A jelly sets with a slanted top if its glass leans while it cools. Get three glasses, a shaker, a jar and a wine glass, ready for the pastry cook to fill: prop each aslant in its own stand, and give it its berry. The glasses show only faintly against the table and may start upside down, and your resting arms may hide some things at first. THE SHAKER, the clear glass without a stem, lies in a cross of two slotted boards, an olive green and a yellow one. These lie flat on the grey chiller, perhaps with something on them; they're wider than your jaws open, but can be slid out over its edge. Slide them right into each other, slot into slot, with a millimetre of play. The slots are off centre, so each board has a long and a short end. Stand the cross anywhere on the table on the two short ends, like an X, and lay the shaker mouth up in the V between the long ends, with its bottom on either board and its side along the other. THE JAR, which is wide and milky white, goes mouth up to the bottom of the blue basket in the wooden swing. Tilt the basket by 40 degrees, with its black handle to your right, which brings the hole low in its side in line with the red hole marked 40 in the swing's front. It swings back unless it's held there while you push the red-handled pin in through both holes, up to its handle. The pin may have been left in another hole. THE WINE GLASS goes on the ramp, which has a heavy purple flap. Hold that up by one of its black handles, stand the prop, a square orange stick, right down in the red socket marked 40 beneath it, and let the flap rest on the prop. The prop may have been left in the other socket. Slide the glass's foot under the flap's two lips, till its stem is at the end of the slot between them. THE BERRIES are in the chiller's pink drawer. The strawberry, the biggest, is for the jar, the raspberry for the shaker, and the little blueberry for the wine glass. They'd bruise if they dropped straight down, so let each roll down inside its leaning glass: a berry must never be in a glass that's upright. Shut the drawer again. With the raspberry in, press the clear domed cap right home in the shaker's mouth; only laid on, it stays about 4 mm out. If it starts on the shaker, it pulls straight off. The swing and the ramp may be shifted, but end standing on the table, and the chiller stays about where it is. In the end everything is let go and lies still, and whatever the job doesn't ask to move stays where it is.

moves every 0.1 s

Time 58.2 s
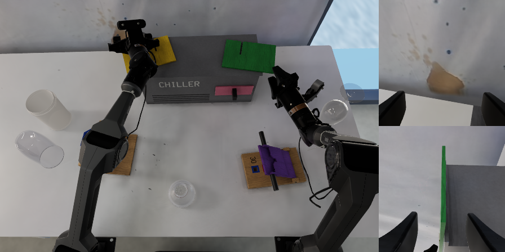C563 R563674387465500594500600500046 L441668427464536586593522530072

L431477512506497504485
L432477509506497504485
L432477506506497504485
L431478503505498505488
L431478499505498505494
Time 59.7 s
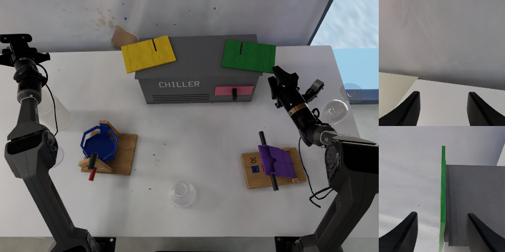C563 R563674387465500594500600500046 L348668415445529578580547539046

L567496533492541524500
L587496535495543524500
L593497531496544524500
L593498523499544525500
L592498516502543523500
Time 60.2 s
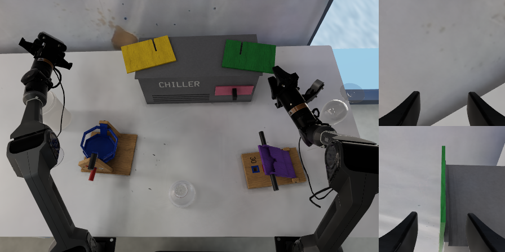C563 R563674387465500594500600500046 L376672426485527595566574489046

L592499508505542523500
L591499502507542522500
L592499494510542522500
L592497488512542520500
L591496479515542520500
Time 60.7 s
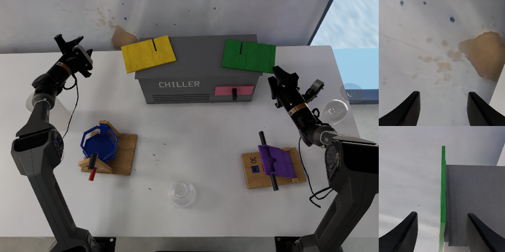C563 R563674387465500594500600500046 L406676424529522593527592470046

L590495473517542519500
L585493467520541516500
L580492463521540514500
L564491466518532510500
L549491471514524506500
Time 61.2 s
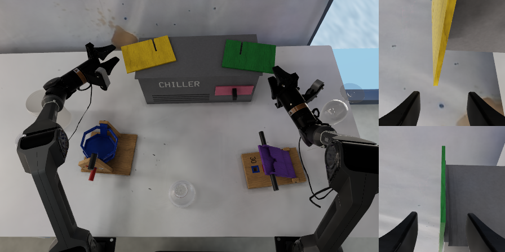C563 R563674387465500594500600500046 L432676413566513574494599488046

L532491481509515502500
L521490489505509500500
L515490493502506498500
L513491495501505498500
L513491495501505498500
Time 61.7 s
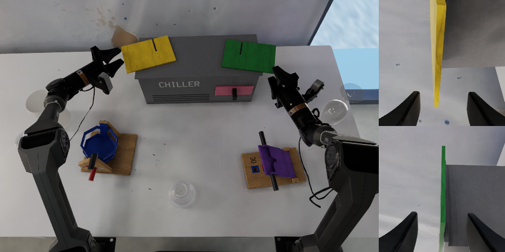C563 R563674387465500594500600500046 L436676410571511569491599493046

L513490495501505498500
L511491496501504498500
L507492498501503499500
L504493499
L501495500
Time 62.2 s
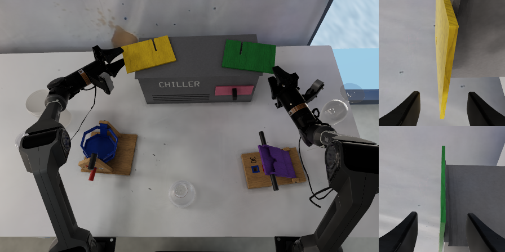C563 R563674387465500594500600500046 L439675409574510566493600494046

L500498500
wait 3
R495499509 L503500506504499496500
R490499519 L506501511507498492500
R488499524 L511502516507498493500
R486500525 L516504518504499495500
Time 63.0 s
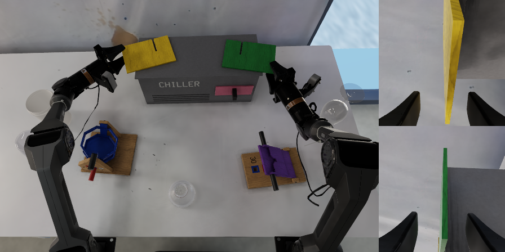C563 R561674393464500593501600500046 L441674412574501567498600500046

R489500521 L515504516
R492500517 L511503515
R495500510 L504505511498497499500
R497500505 L499506508498497499500
R497500501500500501460 L496507505498497499460
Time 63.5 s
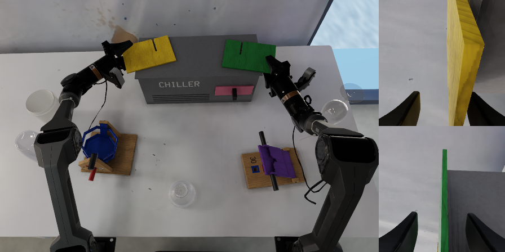C563 R559674398465500594501600500039 L447673415575499566499600502039

R498500501500500501460 L496507504498497499460
R497499500500500501469 L496507504498497499468
R498499500500500501488 L496507504498497499488
L497506503
L498504501
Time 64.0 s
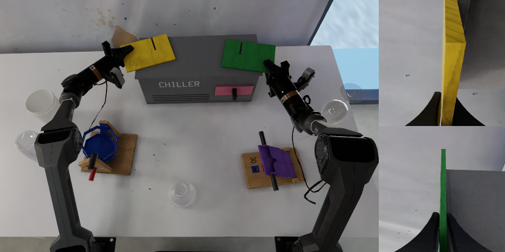C563 R559674398465500594500600500005 L446674416573500568499600501005

hold
R502489497 L496491498
R505479494 L492480496
R506471491 L491472494
R504467489 L490467493
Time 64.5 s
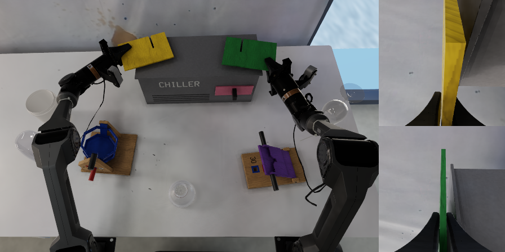C563 R559669397464501593499600499005 L444670415573500568500600500005

R504477492 L493474494
R504488495 L496485496
R504495497 L498493497
R503497497 L499496497
R503496497 L499496497
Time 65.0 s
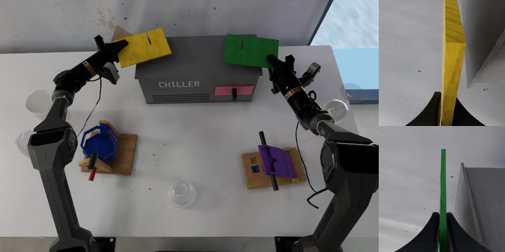C563 R559666396464501593499600499005 L443667415573500569500600500005

R502496498 L498495498
R502497499 L499495498
R501498499 L499495498
L500496499
L501497499
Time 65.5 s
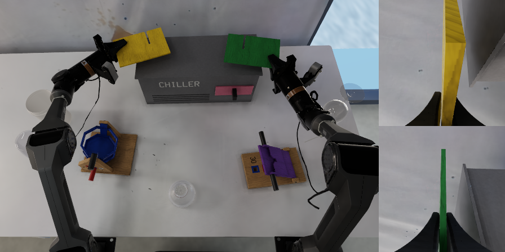C563 R560665395464500593500600499005 L442666415573500569500600500005

hold
hold
hold
hold
hold
R487495494501496497496 L499488497500499500496
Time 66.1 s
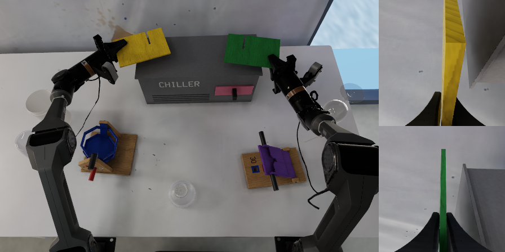C563 R560665395464500593500600500005 L443665414573500568500600500005

R475490487501491493496 L497476494499498499496
R458483474503484487496 L494456487499497498496
R445480464504479482496 L490443482498495497496
R440484455504476477496 L485436480497491495496
R441489450504476475496 L482434480496488492496
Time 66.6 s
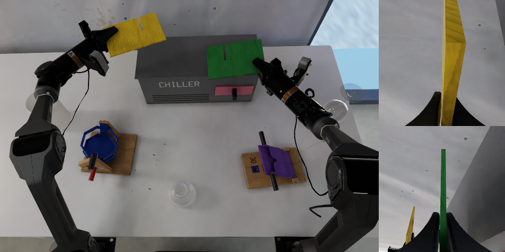C563 R543656383443505582520598507005 L441643407570497571503600500005

R447503446505476474496 L475441489495482486496
R452514444505476473496 L469448497494477480496
R458528443505476474496 L461463507492474475496
R461536442506476475496 L455475512491472473496
R466543441506476479496 L454488511489473472496
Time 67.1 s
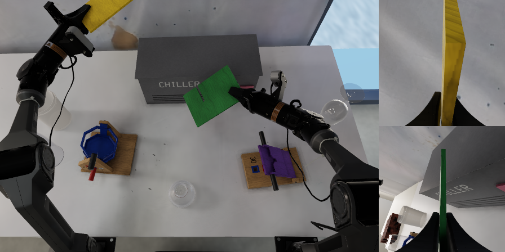C563 R526662363426523563546586523005 L430623406547488587527596499005

R468544440507475482496 L454495508488475472496
R472542439507474485496 L457501504488476472496
R474539438507474487496 L458506500487477472496
R477534453506479491496 L461513495486478471496
R479530469504484494496 L463518492486480470496
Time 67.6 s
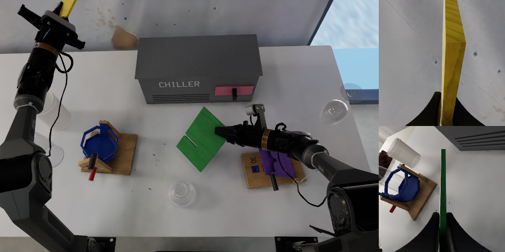C563 R515679338415537537551572547005 L411621407508493599564577501005

R482525489503491498496 L468524488485481470496
R484525501500495499496 L472528484484482470496
R489517504 L478533480483483470496
R493508504 L483537478483484470496
R496503504 L490540475482486470496
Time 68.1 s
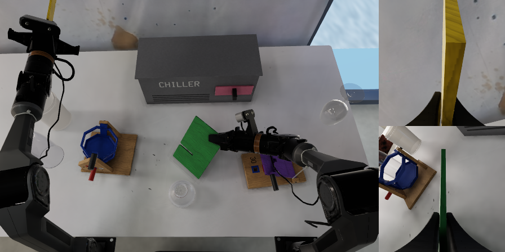C563 R511686336413539531550570551005 L400629400485513598587549507005

R497502503 L495542473482487470496
R497502503 L502544470482488470496
R497502503 L508545468481489470496
R497501502 L515545465481491470496
R498500501 L521544463480492469496
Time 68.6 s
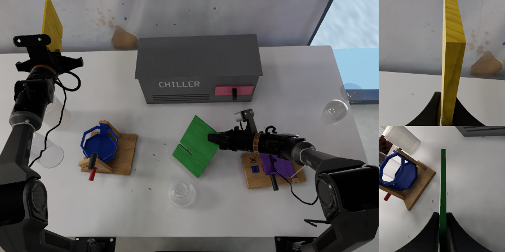C563 R510687337413539531550570551005 L400646386481546587598508517005

L529542461480494469496
L534541460480495470496
L541538457480496470496
L545535456480497469496
L550529454479499469496
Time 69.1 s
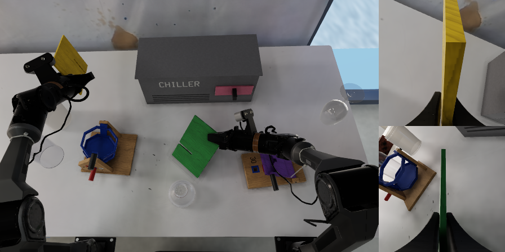C563 R510687337413539531550570551005 L414659370499571571592472529005

L553525453479501469496
L558519451479502469496
L560515449480503469496
L563508447480505469496
L564503447480507468496
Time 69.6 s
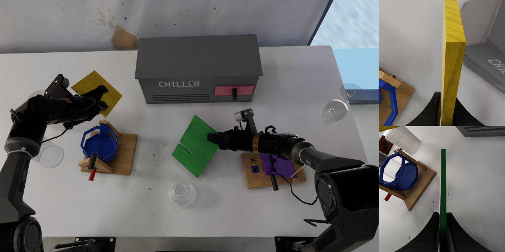C563 R510687337413538531550570551005 L435664351533579551573444540005

L564499448480509468496
L564498450481510469496
L559515467481512471496
L554532484482514473496
L542551500485513479496
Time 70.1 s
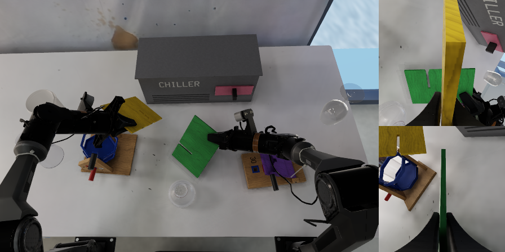C563 R510687337413538531550570551005 L457668339567569528552430549005

L533563507488511485496
L526556502493507491496
L521545496496505495496
L517532490499503497496
L516524487499503498496
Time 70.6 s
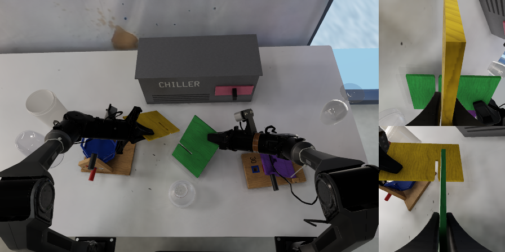C563 R510687337413538531550570551005 L465686340575564518548429552005

L511516490499503498496
L507510493499503499496
L505507494499503499496
L504506494499503499496
L504506494499503499496
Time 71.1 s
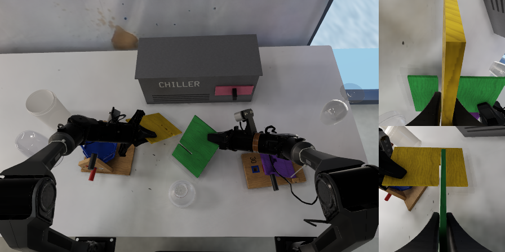C563 R510687337413538531550570551005 L467688339575564519548429552005

L504505494499503499496
L504504494499503499496
L503502495
L502501497
L502500498
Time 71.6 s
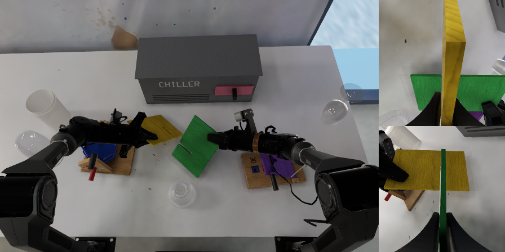C563 R510687337413538531550570551005 L467690338575564517549429551005

L502499498
hold
hold
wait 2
R498501502 L501500498
R496502504501501500496 L503501496500499500496
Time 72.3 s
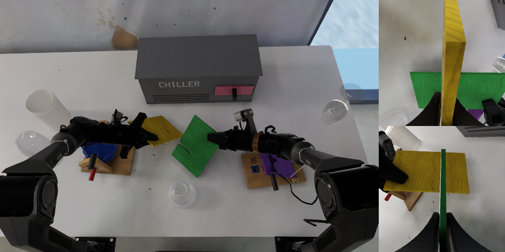C563 R510687337413538531549570551005 L468690337576563515548429551005

R495502504 L504501496
R495502505 L504500497
R496502507 L504499498503498501496
R497503506 L502499499503498502496
R496502507 L505498497
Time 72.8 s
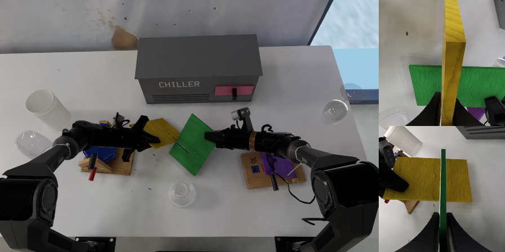C563 R508687338413538531549570552005 L469691336575564517548429552005

R495502507 L507497495
R495501507 L508497494
R494500508 L511496491
R493499508 L513496488499503498496
R494499508 L514495487499503497496
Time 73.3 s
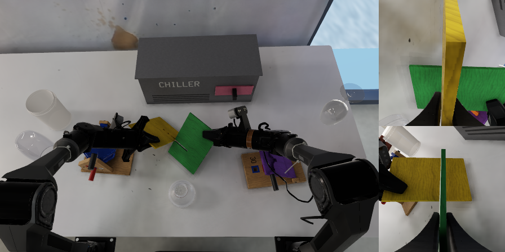C563 R506688340413539531550570552005 L469692336572566522548430552005

R500500500500500500496 L500500500500500500496
R500500500 L500500500500500500496
L501499499
L502499499
R503499499 L502495498499504498496
R507498497500501501496 L502491497499507495496
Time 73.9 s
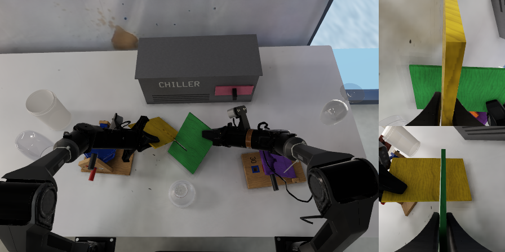C563 R506688340413539531549570552005 L469692336573565521548430553005

R509497495 L499491500499507495496
R510498493 L495494504500505497496
R511498492 L493497507
R511499491 L494498506
R508499493 L496499504
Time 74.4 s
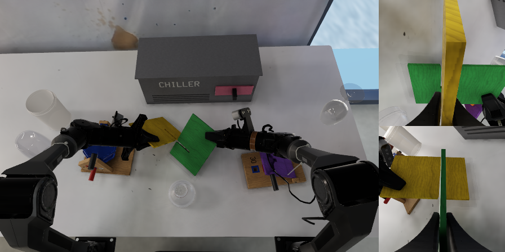C563 R508687339413538532549571551005 L469690336577562516547428552005

R505499495 L497499503
R503499496 L497499503
R503499497 L497499504
R503500497 L497500503
R503500497 L498500502
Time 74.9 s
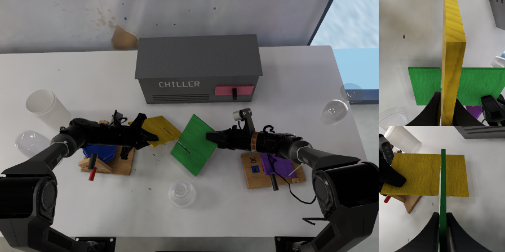C563 R509687338413538532549571551005 L468690337576562517548428551005

R503500497
R502500498
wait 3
R497500502 L502501498
R495500503 L505501496500499501496
R493500504 L507502495
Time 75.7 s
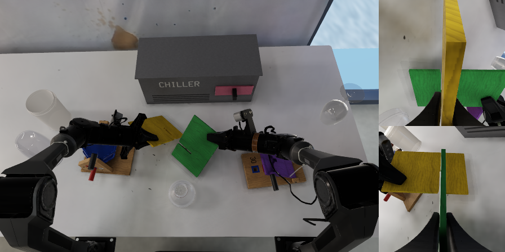C563 R510687337413538532549570551005 L468690337576562517548428550005

R492500507 L507502495
R491501509 L506501495
R493502510 L505500496
R493503511 L505499495
R493504512498502499496 L506500495
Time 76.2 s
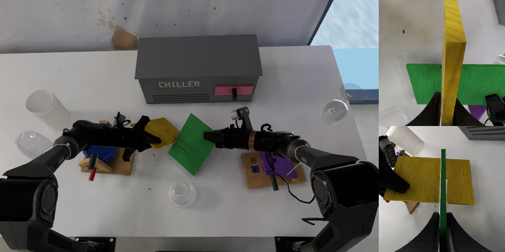C563 R507686339412537531548570553005 L470690335576563516549428550005

R493504512498503499496 L506500494
R493504512498503499496 L506500494
R493504512 L506500494
R494503512 L505500495
R496503510 L506500495
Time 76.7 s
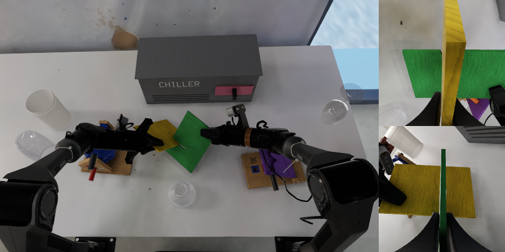C563 R505686341413537531548570552005 L472690333576563516549428550005

R497504508 L506500494
R498504507 L505501495
R498504506 L503501497
R499504506
R499504506
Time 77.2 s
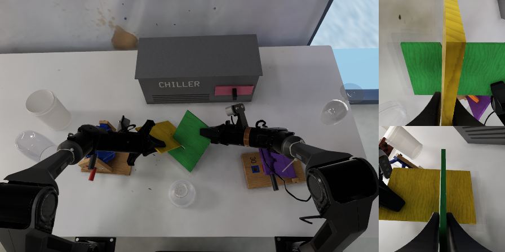C563 R504686341413538531549570552005 L474690332576563516549428550005

R499503505
R499502503
hold
hold
hold
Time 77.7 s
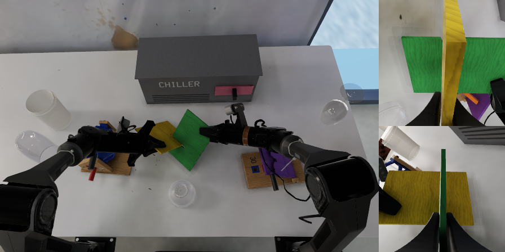C563 R504687343413538532550570551005 L474690331575563517548429551005

hold
R498500501 L500499498
R497500502 L501499497
R496500503 L502499497
R497500503 L502500497
R497500502 L503500498
R497500502 L503500498
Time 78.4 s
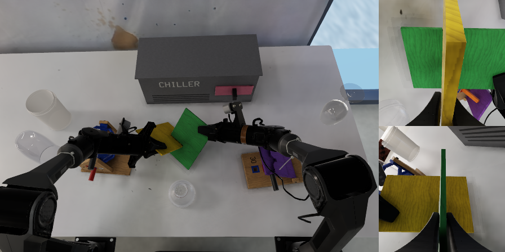C563 R503687344413538532550570551005 L475690330575563517548429551005

R497500502 L503500498
R497500502 L503500498
R496500503 L504500496
R495500505 L505500495
R495499504 L505500495
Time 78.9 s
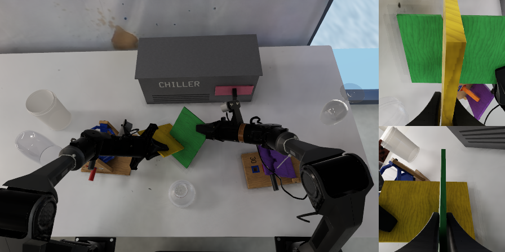C563 R501687345413538532550570551005 L477690329575563517548429551005

R495499505 L505500496
R494500505 L505500495
R495500505 L505500496
R495500505 L505500495
R495499505 L505500495
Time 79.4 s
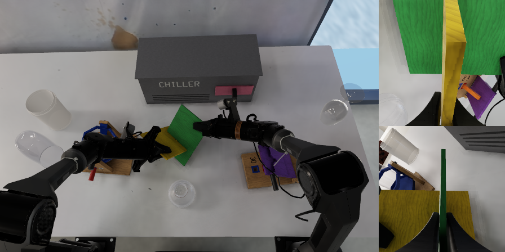C563 R499687347413538532550570550005 L479690327575563517548429551005

R495499504 L505500496
R495500504 L505500495
R494500505 L505500495
R495499504 L505500495
R497499503 L503500497
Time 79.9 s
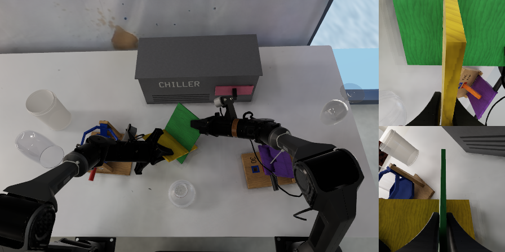C563 R497687349413538532550570551005 L480690325575564518548429551005

L503500498
R501502502 L502502498
R502504502499501501496 L501504498500501498496
R503505502 L501505498
R503507502498501502496 L500506499501501497496
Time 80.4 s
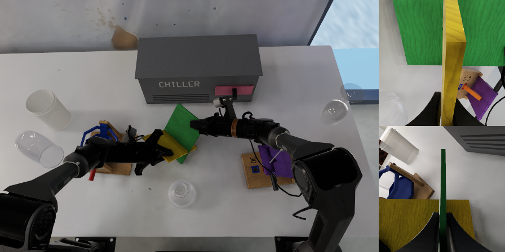C563 R497688349413538531550570551005 L480691325575563519547428551005

R503508502497501503496 L500507499502501497496
R503506501498501502496 L500506499501502498496
R504506502497501503496 L501505499502502497496
R504507502497501503496 L501506499502502497496
R504505501497501503496 L501505498502502497496
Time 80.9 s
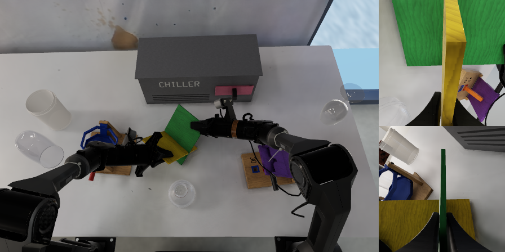C563 R497691350412537531548572550005 L480694325576561521546426549005

R504506501497501503496 L501505498502502497496
R503508501497501502496 L500507498502502497496
R503507501497501502496 L500507498501502498496
R502505500 L500505498
R502505500 L500505498
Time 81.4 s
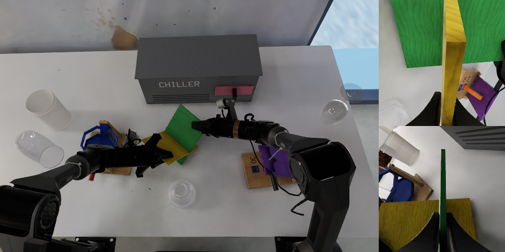C563 R498692350411535530546575548005 L480695325578559522544424547005

R502504500 L500504498
R502504500 L501504498
R502504500 L501504498
R502504500 L500504499
R501504499 L500504499
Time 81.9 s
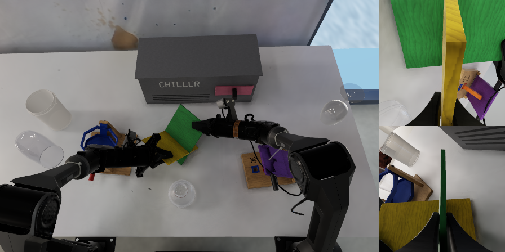C563 R498692350411535531546575547005 L479695325579558522544423547005

R501503499 L500503499
R501503499 L500503499
R500500500 L500500500500500500496
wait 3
R501500501500500500532 L500500500500500500532
R501500501500500500532 L500500500500500500532
R500500500500500500523 L500499500500500500522
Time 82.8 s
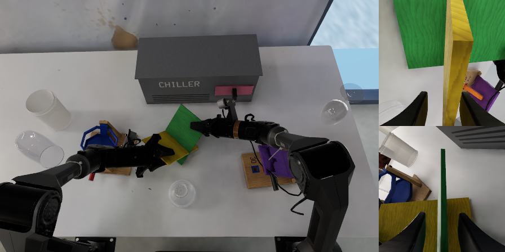C563 R498693351412535531547576546031 L479696325579558521544424547031

R499498499501499501505 L500498500
R499498499 L500498500
R499498499 L500498500
R499498499
R510494496 L494493498
R521490492 L487489497
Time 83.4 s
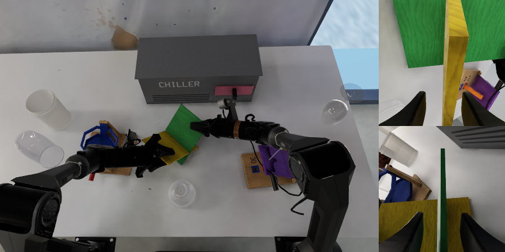C563 R499693350412535531546576546035 L479695325578558521544424547035

R533483492501501500540 L479484494
R538477494503502500540 L475481491
R542464508508509500540 L478482491
R543454521512515500531 L483485492
R550450532516521499519 L491491494
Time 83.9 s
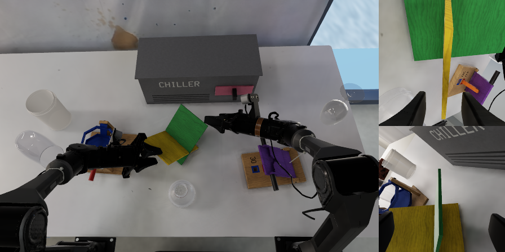C563 R515681353416532543551572547095 L470689323578558522544423547035

R556452539519526498507 L496495496
R567465539519529495500 L498493492501507504500
R573476538519531492500 L497489487503512509500
R580488532516532488500 L488484484505518518500
R583494526514533486500 L479481484507521525500
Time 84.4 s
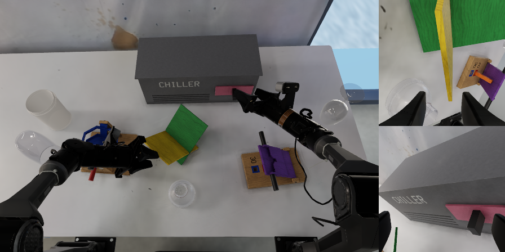C563 R542670368443523579574555538099 L467685319573567514559429537035

R586500517510533484500 L464478488509518533500
R587503511508532483500 L453477493510514537500
R587506502504531483500 L441473506512506538500
R586509495501530482500 L435470517514500537500
R582516487497529483500 L434471533515495531500
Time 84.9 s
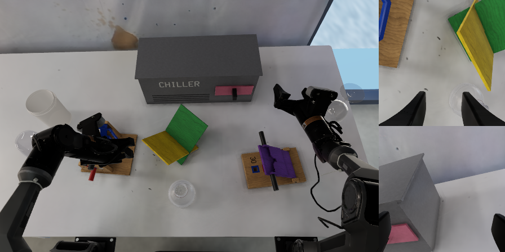C563 R573673371483524596593535508099 L450676318539591516589459518035

R579523482495528484500 L436474544515492525500
R574532476493526485500 L438482553514491517500
R570539473492524486500 L440490559513491512500
R563545470491522486500 L438496561512492510500
R557544468492520486500 L436498559512493509500
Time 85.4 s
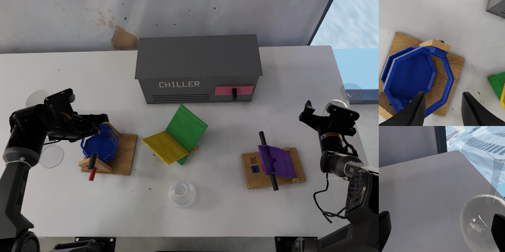C563 R605689360526535590594511469099 L424670339512593534595479524035

R543532473494515488500 L432499554512493510500
R532521479495512491500 L428500549511493510500
R518509488498507495500 L425501543510494511500
R509503494499503497500 L422502539510494511500
R504500498 L420503532509494512500
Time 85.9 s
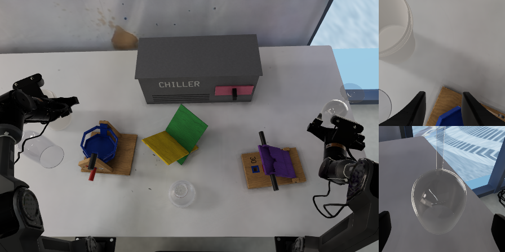C563 R615696353540537584590500457099 L395673355497590544594487531035

R502499499 L419503528509493512500
L420503521507494512500
L422503517507494512500
L437501511505495510500
L452499508505496509500
